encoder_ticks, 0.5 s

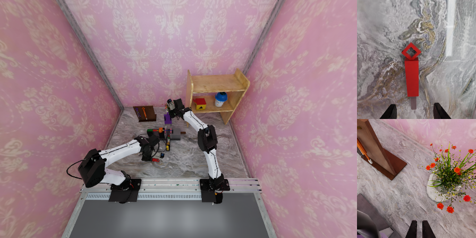R joints 29 127 115 -28 -10 -8, 529 14 182, 57 50 -65, 66 -75 -1, 8. L joints -42 83 51 -59 -1 53, 168 156 68, -1 1 -100, -100 9 1, 44. Camera -111 -54 898, 62 0 -79, 0 -100 0
2373,3492,3358,1729,1940,1958,8,1571,2989,2629,1381,2039,2649,44

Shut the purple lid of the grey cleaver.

2402,3412,3294,1671,1971,1978,7,1571,3031,2577,1494,2039,2650,39
